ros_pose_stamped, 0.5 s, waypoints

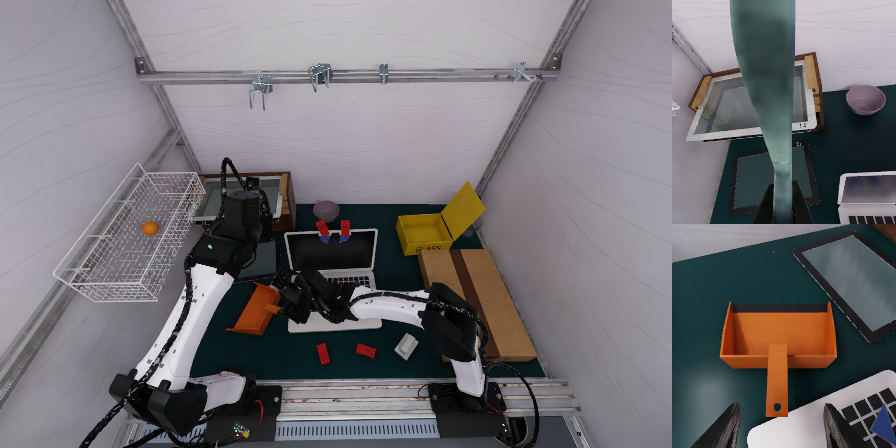R 229 204 118, 25 74 -63, 95 -33 -1, 54. L 374 265 365, 88 14 -46, 3 -97 -24, 11. Camera -134 52 890, 66 0 -75, -1 -100 0
right_pose: {position: {x: 0.2294, y: 0.2039, z: 0.1180}, orientation: {x: -0.736, y: -0.521, z: -0.348, w: 0.256}}
right_gripper: {position: 0.0542}
left_pose: {position: {x: 0.3740, y: 0.2650, z: 0.3648}, orientation: {x: -0.853, y: 0.049, z: -0.507, w: 0.114}}
left_gripper: {position: 0.0111}

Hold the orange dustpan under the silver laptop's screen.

right_pose: {position: {x: 0.2292, y: 0.2098, z: 0.1087}, orientation: {x: -0.736, y: -0.520, z: -0.351, w: 0.255}}
right_gripper: {position: 0.0550}
left_pose: {position: {x: 0.3769, y: 0.2646, z: 0.3579}, orientation: {x: -0.860, y: 0.045, z: -0.495, w: 0.112}}
left_gripper: {position: 0.0000}
